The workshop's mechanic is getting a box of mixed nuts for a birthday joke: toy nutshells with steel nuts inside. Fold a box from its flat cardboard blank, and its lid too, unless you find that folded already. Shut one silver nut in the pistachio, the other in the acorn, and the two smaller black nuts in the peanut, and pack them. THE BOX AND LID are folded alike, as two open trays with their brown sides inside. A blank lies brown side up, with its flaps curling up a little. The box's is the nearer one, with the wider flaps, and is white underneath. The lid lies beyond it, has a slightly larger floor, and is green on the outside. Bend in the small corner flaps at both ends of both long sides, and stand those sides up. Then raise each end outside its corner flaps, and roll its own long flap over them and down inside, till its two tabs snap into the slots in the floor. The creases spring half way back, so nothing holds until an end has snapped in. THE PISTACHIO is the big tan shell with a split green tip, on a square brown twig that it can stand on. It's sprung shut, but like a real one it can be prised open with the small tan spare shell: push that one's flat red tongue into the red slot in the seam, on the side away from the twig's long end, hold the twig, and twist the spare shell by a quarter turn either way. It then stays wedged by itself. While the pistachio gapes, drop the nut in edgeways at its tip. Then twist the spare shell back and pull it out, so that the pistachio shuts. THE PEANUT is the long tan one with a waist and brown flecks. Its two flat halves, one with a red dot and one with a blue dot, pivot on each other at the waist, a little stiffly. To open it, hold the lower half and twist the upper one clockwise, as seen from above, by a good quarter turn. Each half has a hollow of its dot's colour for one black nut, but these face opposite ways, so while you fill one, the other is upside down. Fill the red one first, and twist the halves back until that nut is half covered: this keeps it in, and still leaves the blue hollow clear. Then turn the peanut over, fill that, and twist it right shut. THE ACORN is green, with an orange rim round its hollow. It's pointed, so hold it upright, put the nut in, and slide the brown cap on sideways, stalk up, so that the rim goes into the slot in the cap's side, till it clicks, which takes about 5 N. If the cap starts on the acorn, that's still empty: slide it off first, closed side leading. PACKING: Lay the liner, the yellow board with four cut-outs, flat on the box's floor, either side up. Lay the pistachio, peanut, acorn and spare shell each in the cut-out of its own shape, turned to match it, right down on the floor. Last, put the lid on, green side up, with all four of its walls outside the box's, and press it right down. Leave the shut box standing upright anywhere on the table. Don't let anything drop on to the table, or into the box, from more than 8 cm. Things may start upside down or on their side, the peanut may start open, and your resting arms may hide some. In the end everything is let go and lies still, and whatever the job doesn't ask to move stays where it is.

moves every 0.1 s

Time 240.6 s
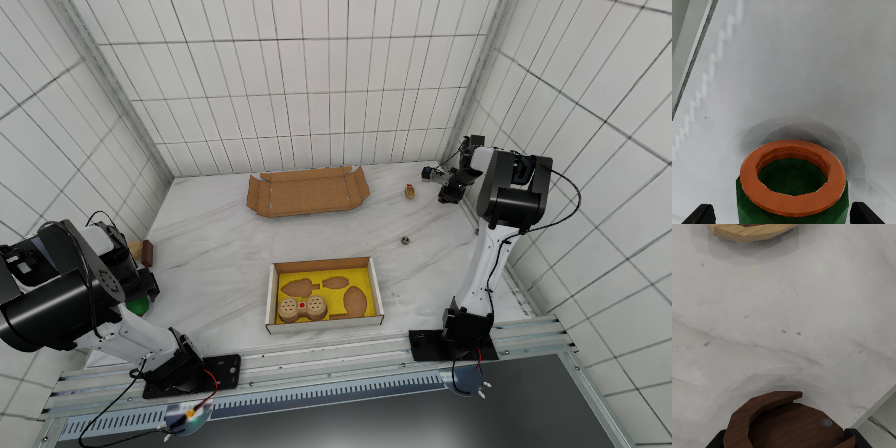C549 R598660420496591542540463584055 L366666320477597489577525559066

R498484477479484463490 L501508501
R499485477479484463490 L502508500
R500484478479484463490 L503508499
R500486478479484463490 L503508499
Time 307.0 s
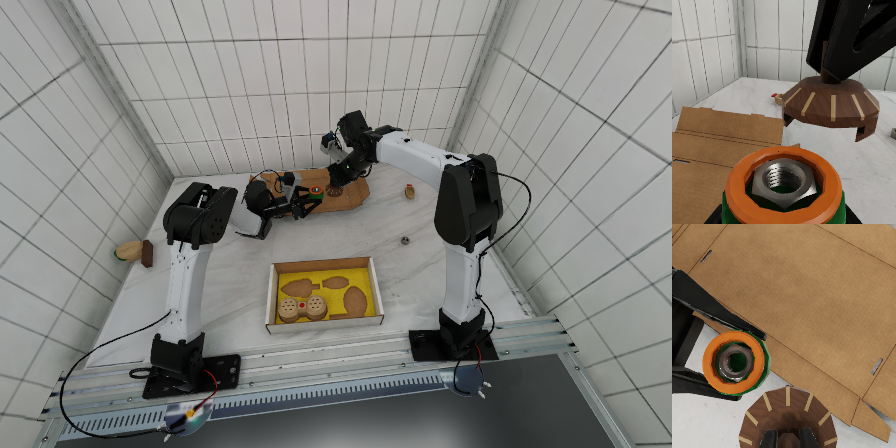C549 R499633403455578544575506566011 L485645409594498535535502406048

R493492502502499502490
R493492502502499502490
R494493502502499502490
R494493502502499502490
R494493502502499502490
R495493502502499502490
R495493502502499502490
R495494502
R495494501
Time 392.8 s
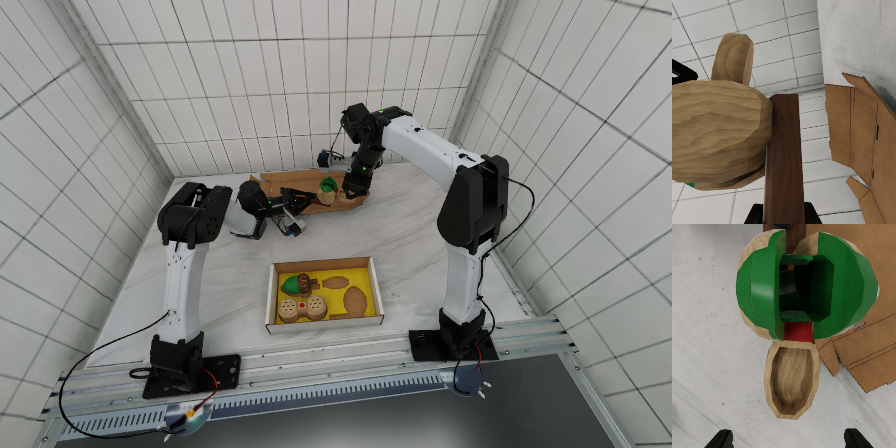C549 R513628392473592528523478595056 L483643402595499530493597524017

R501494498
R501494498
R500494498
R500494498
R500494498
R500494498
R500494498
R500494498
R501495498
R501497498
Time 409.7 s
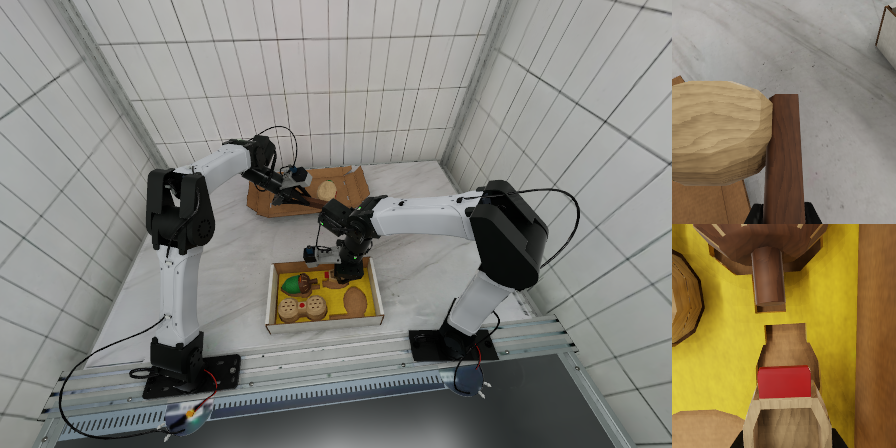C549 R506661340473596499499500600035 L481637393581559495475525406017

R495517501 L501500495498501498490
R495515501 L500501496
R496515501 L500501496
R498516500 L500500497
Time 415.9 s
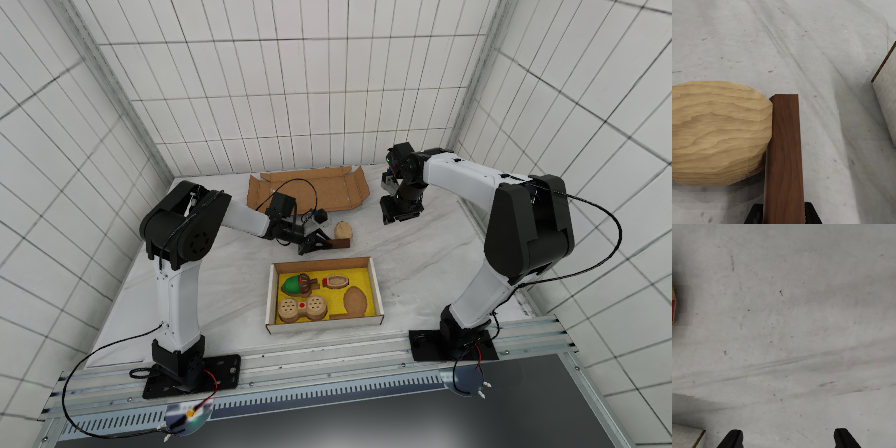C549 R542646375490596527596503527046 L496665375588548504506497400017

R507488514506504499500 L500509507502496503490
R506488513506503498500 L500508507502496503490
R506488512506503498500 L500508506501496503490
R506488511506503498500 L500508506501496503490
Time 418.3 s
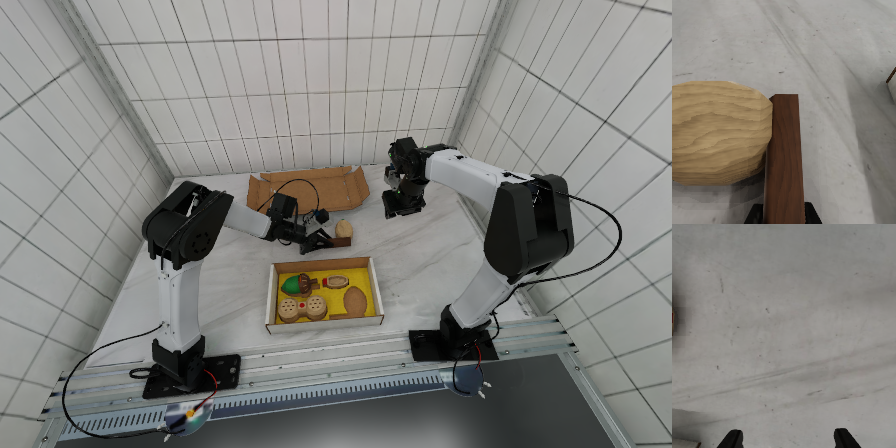C549 R543644379492595531597501524046 L497666376587548507508501400017

R501498500 L497505499
L497505499
L497505499
L497505499
L498505498
L498505498
L498505498
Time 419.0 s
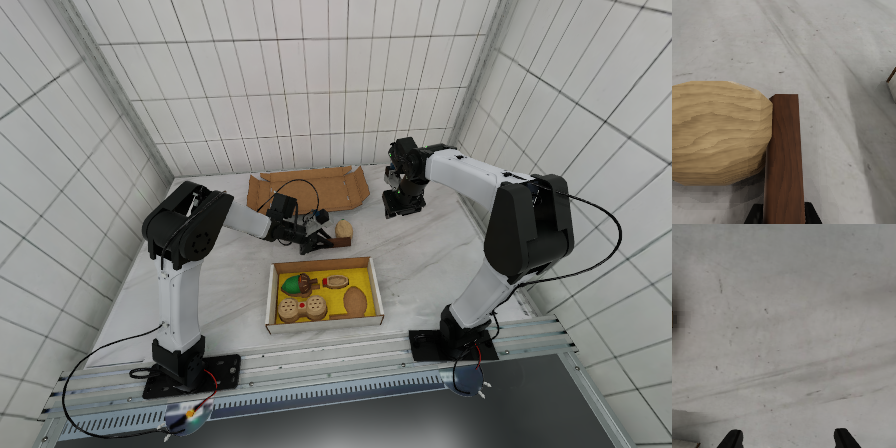C549 R543644379492595532597500524046 L497666376587548507508501400017

L498505499497499502490
L498504498497499502490
L499504498497499502490
L498504498497499501490
L498504499
R489480500499501500535 L499502499497499502520
R479461500497502499535 L501500499497499502520
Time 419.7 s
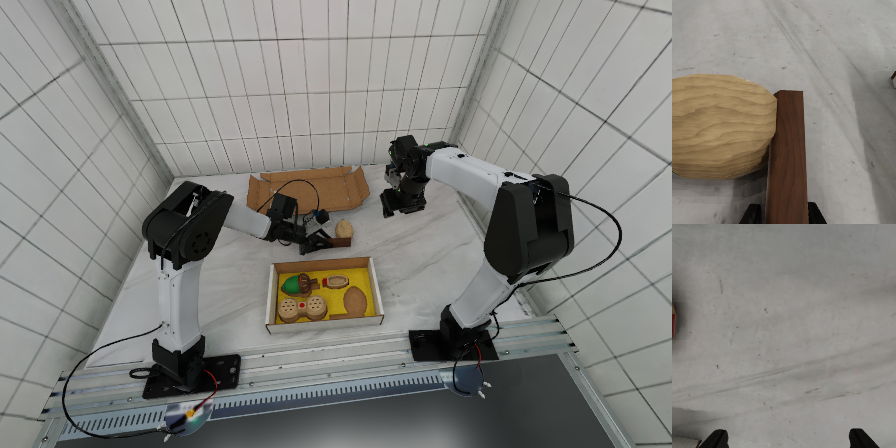C549 R542640380492594533597500523070 L496668377586551508510499401028

R460462501494505499520 L501499499498500501515
R445481495487507498500 L503491501501502498500
R442515487480509495500 L495481500502503496500
R444533486478512494500 L484473499502503496500
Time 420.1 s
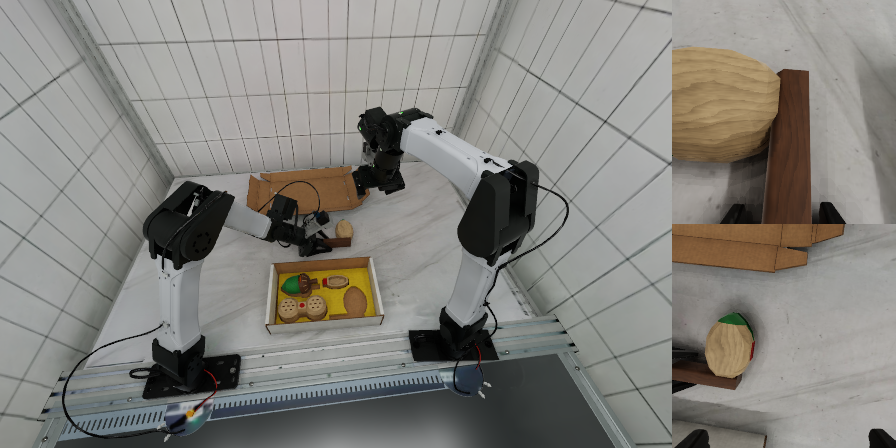C549 R523629383491595530598502522080 L495669376584553508512497401036

R455544486481512494500 L481458497502503497500
R463547489485512495500 L479443496503504496500
R475548491489510496500 L484431491504502496500
R481547495492508497500 L488426487505499496500
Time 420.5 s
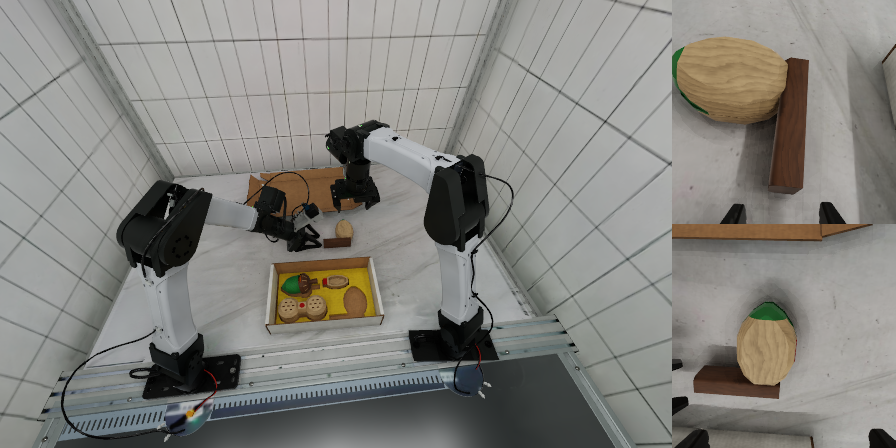C549 R511640381497598518599500514080 L487660375582556510516493402036

R486543497495506498500 L486437475501488499500
R488542496495504498500 L481453465496477503500
R491537496495502498500 L478468459491469507500
R492532496496501498500 L479471463490465508500
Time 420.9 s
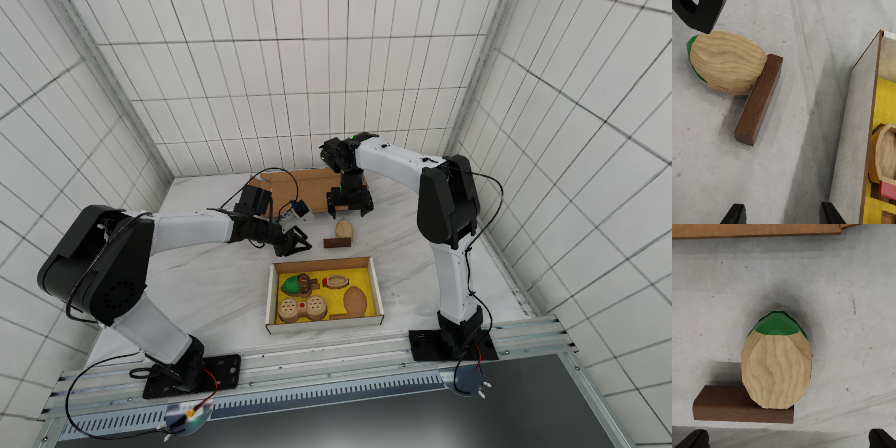C549 R508647381498599516599500510080 L479650363574563524538490408036

R494525495496501498500 L479474466491462508500
R496521494496501498500 L476479467490459509500
R497519493496501498500 L473484465489458510500
R498519492496500497500 L470487465488457510500
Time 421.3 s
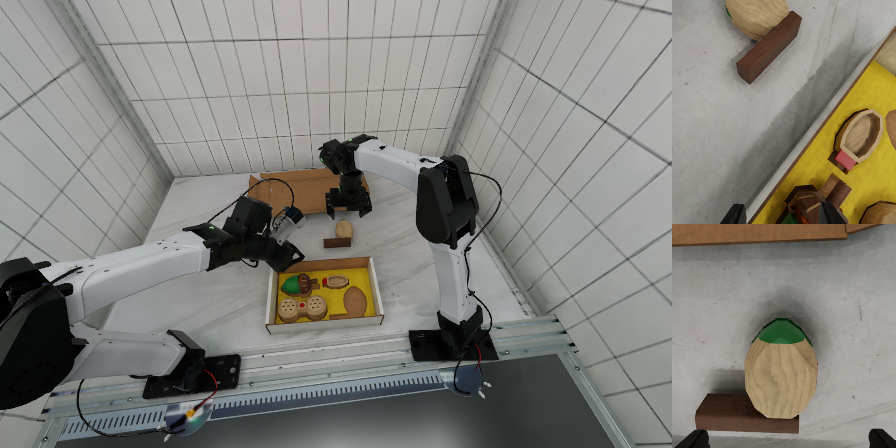C549 R507648382497599517600501509080 L473645349553575540570488429036

R498519492495500497500 L468491465488457510500
R499518492495500497500 L467493465488457510500
R499518492495500497500 L468492468490459509500
R499518492495500497500 L471488471492461508500
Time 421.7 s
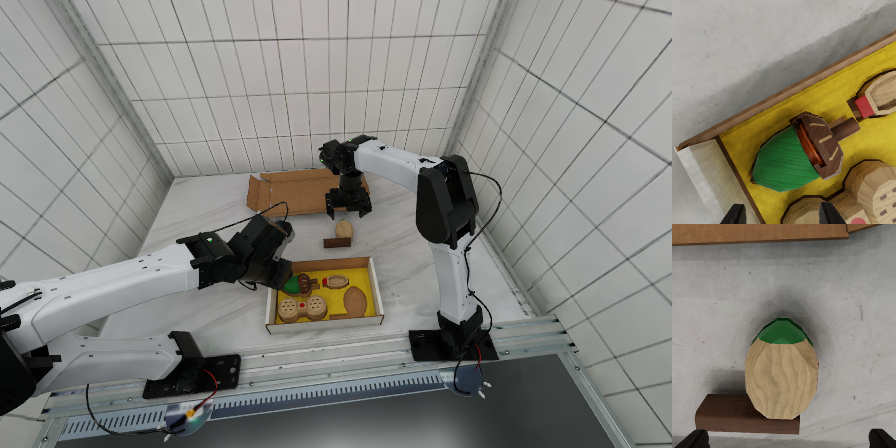C549 R507649382497599517600501509080 L464647336524587543592493461036

R499518492495500497500 L474488476495465505500
R499518492495500497500 L478491478496468504500
R499516492496500497500 L481497482497474503500
R499511494497500498500 L486500485497478502500
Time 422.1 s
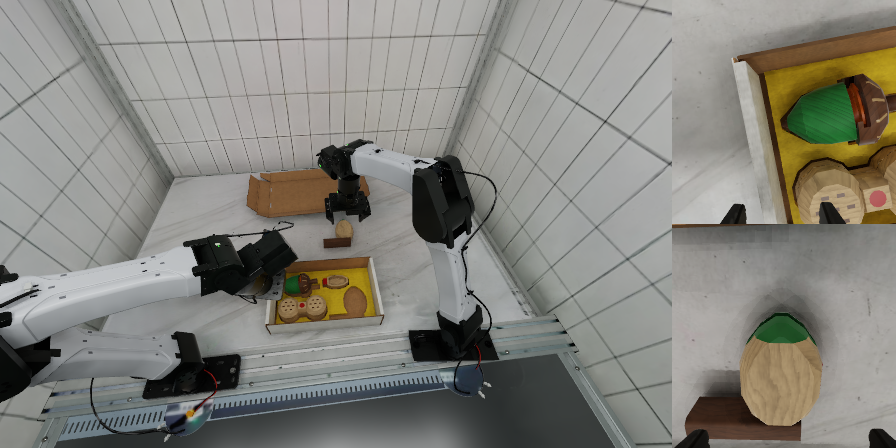C549 R507652380500599514600499509080 L457648327504591542599501489036

R499504497 L491498489499483500500
L495497492499487499500
L498495495500491498500
L500494497500494497500
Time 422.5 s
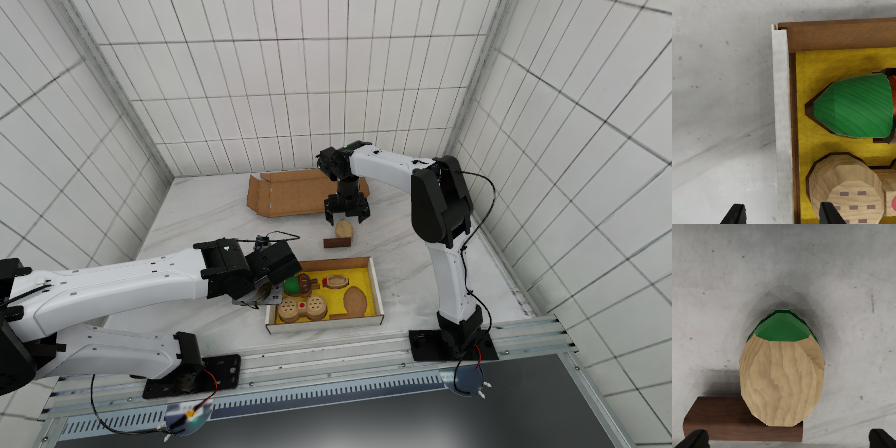C549 R507653380500599513600499509080 L454650324496592540600503502036

L502493498501497497500
L503492499501499497500
L504492500501501497500
L504492500501501497500
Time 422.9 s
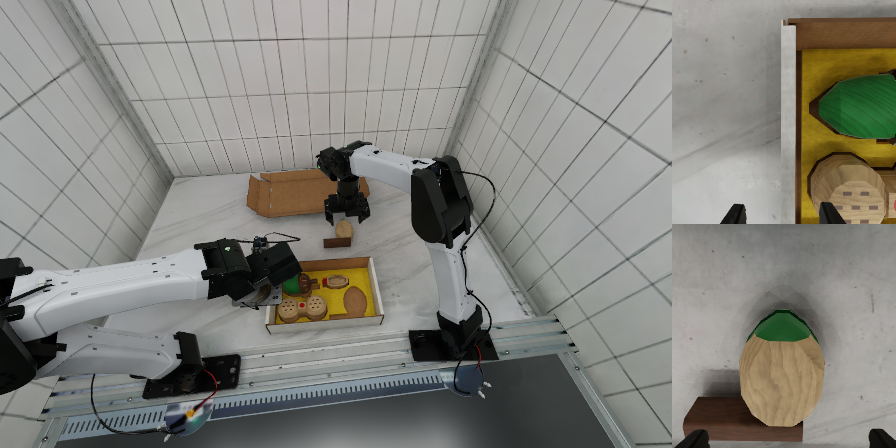C549 R507653380500599513600499509080 L454650324495592539600503505036

L504492500501501497500
L504492500501501497500
L504492500501502497500
L504492500501502497500
L504492500501502497500
L504492500501502497500
L504492501501502497500
L504492500501502497500
L504492500501502497500
L504492500501502497500
L504492500501502497500
L504492500501502497500
L504492501501502497500
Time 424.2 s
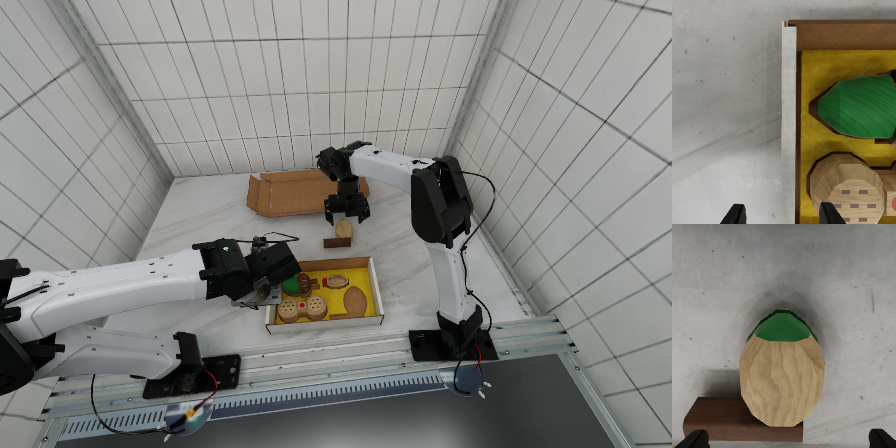C549 R507653380500599513600499509080 L454649324496592540600502505036

L504494501
L503497500
L502499500
L502499500
L502499500
L502499500
L502499500
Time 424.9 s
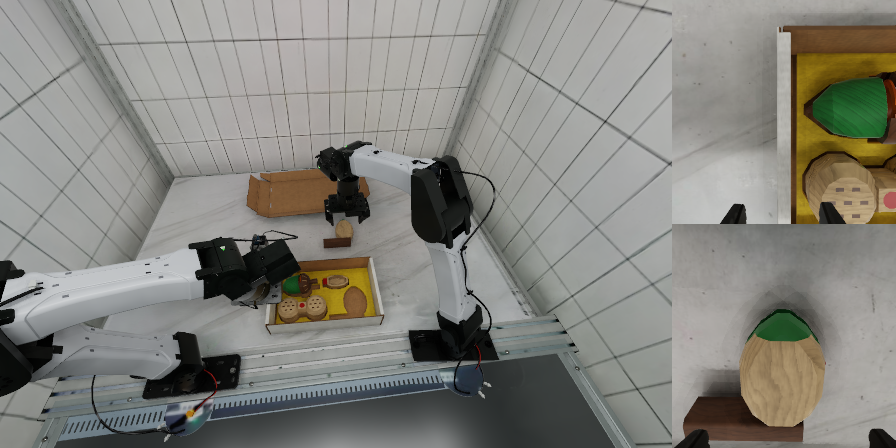C549 R507653380500599513600499509080 L454648324497591541600501505036

L502499500
L502499500
hold
hold
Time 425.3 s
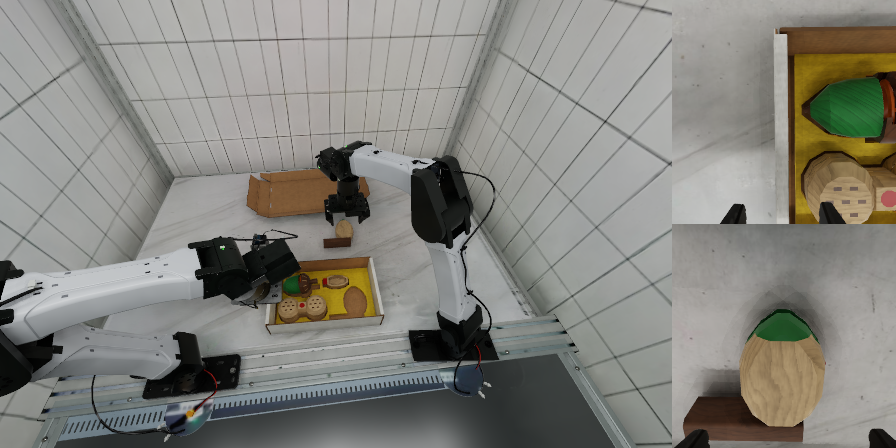C549 R507653380500599513600499509080 L455648324498591541600501504036

hold
hold
R499510502500501501500
R498520503
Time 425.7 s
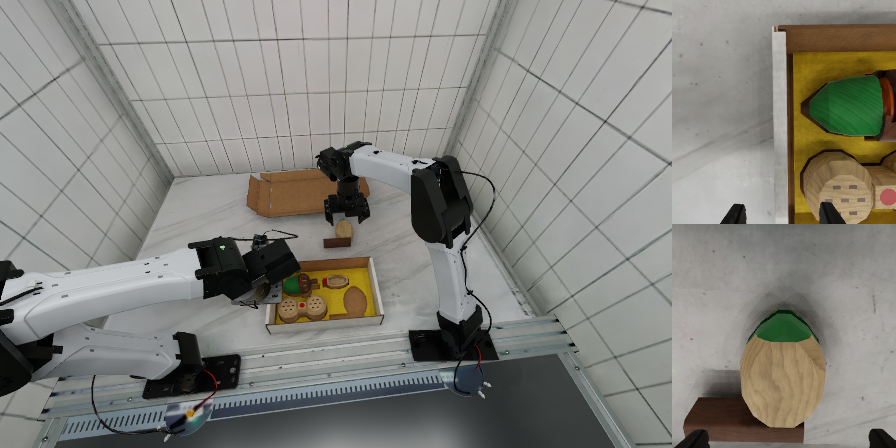C549 R507654380500599513600499509080 L455648324498592540600501504036

R498519503
R498521504500502500500
R497517506
R497514505
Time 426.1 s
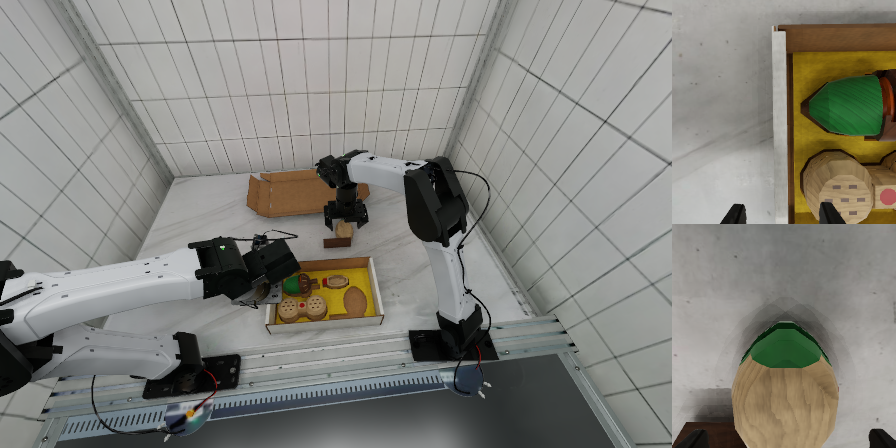C549 R506660380501599512600498508080 L455648324498592540600501504036

R498514504
R499512504
R499512503
R500509503
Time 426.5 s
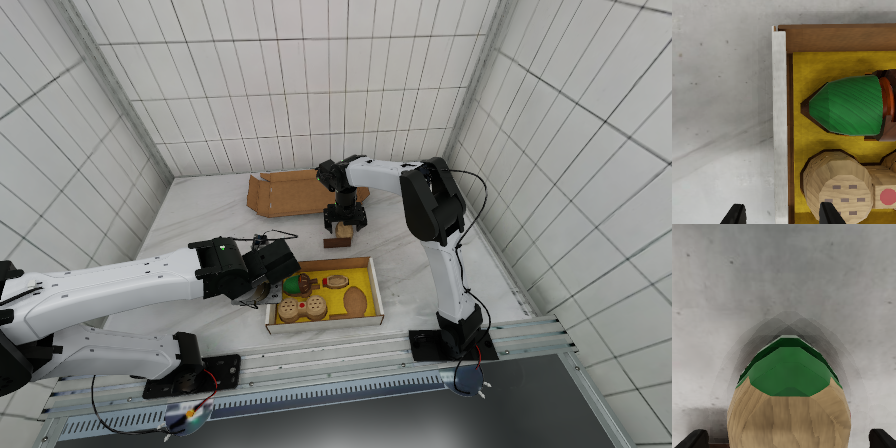C549 R506664381500599512600499508080 L455648324498592540600501504036

R500508502
R500508503
R501510502
R501511502
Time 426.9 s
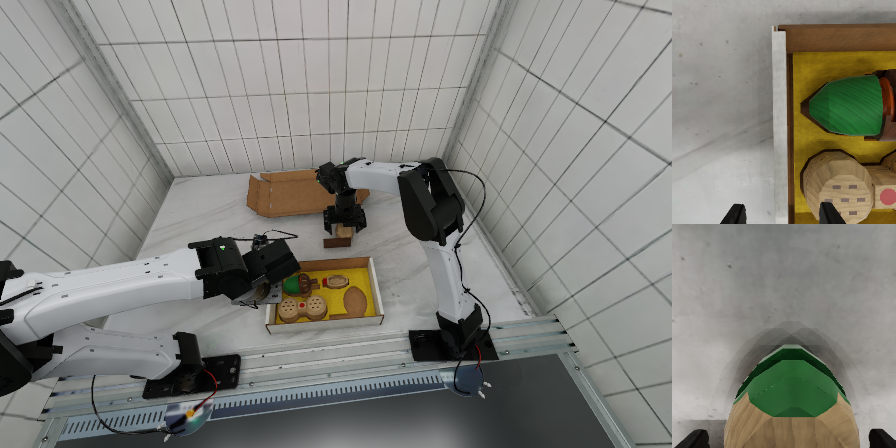C549 R506666381500599512600499508080 L455648324498592540600501504036

R501508502
R501504502
R501502502
R501501502
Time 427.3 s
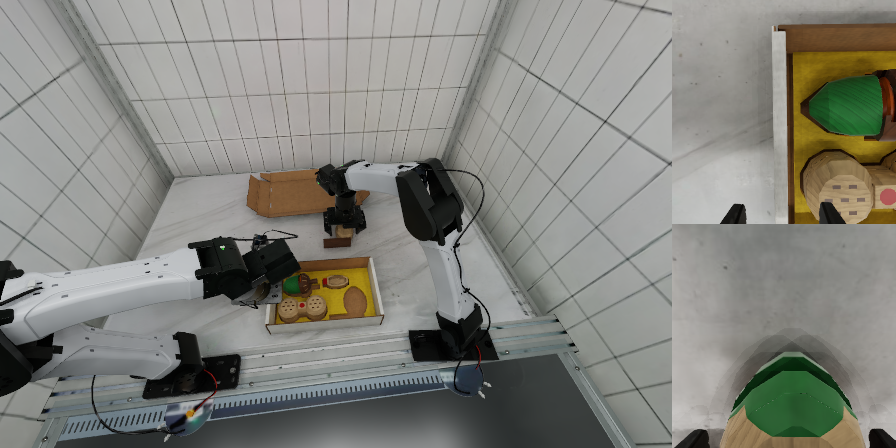C549 R505667381500599512600499508080 L455648324498592540600501504036

R502501501
R502501501
R502501501
R502501501
R502501501
R502500501
hold
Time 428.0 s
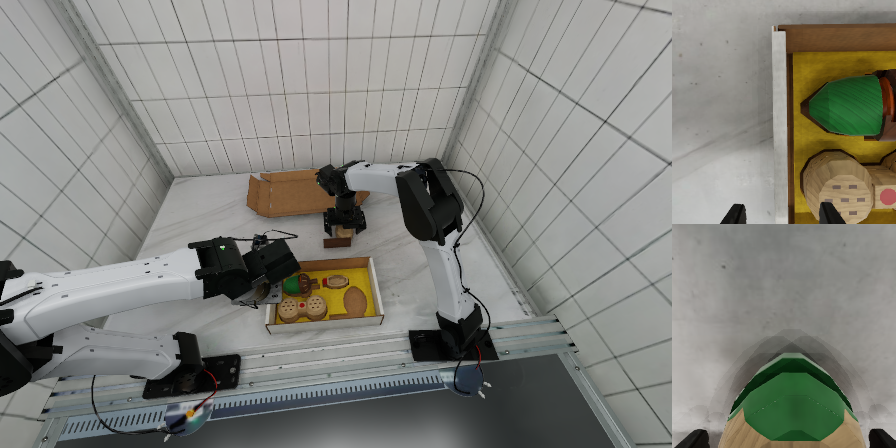C549 R505668381500599512600499508080 L455648324498592540600501504036

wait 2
R501499501500501500494
R501500501500501500494
R500499501500501500488
R500499501500501500488
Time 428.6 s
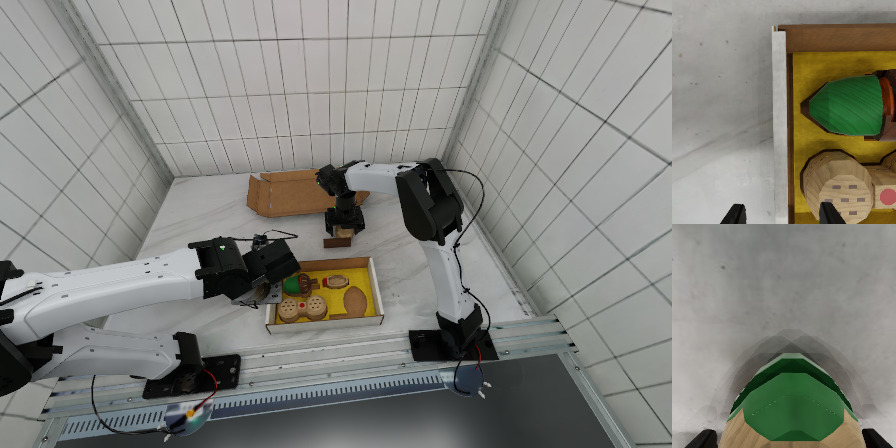C549 R505668381500599512600499507068 L455648324498592540600501504036

R500499500500500500488
R500499501500500500488
R500499501500500500488
R500499501500500500488
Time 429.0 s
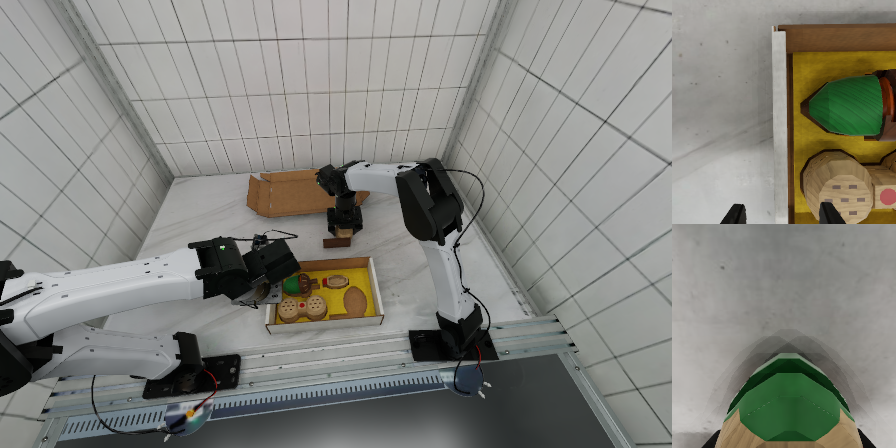C549 R505668381500599512600499507058 L455648324498592540600500504036

R500499500500500500494
R500499500500500500494
R500499500500500500494
R500499501500500500504
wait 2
R500487501
R500476501
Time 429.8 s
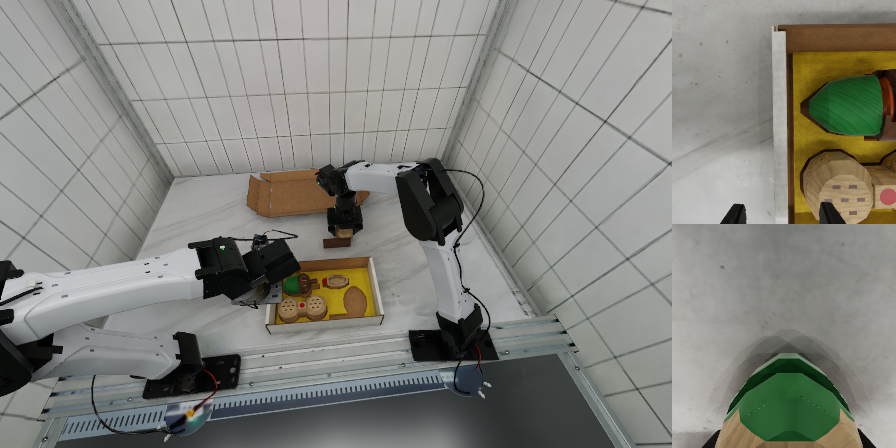C549 R505667381500599512600499507058 L455648324498592540600500504036

R499463496
R499455492
R503451473
R505444457
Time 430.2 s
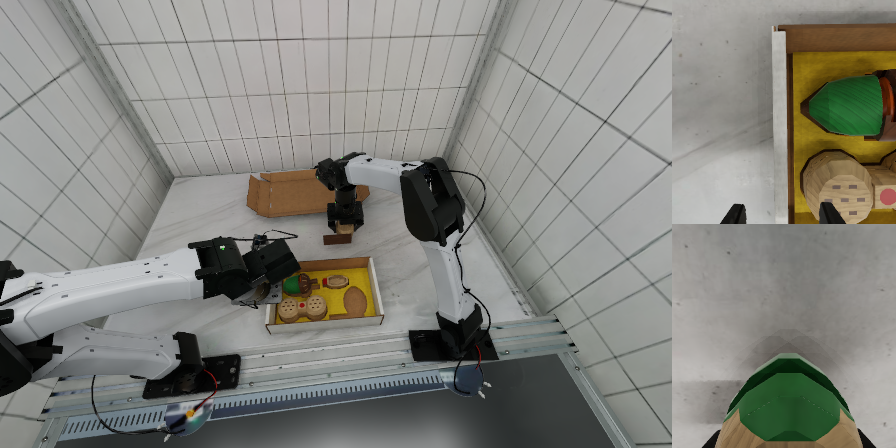C549 R506660378502599510600498507058 L455648324498592540600500504036

R504446449503500502500
R505456448503500502500
R508470453
R509479455
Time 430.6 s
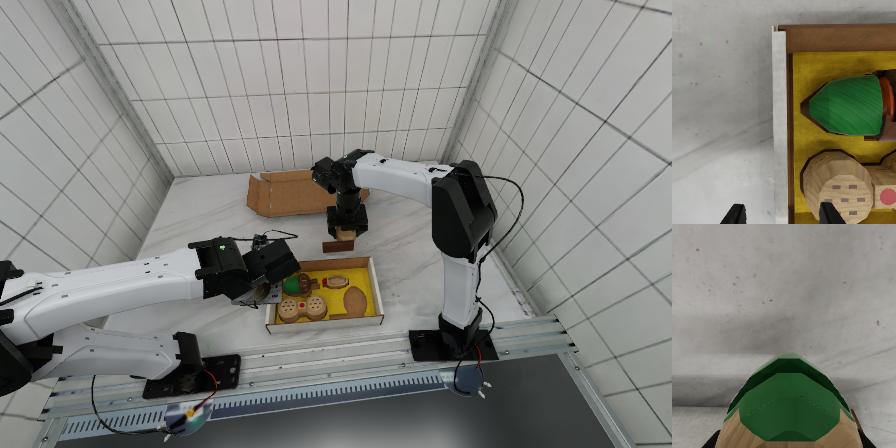C549 R507649362500599511600499509058 L455648324498592540600500504036

R508481456
R507479456502502501500
R507480456503502502500
R508482456503503502500
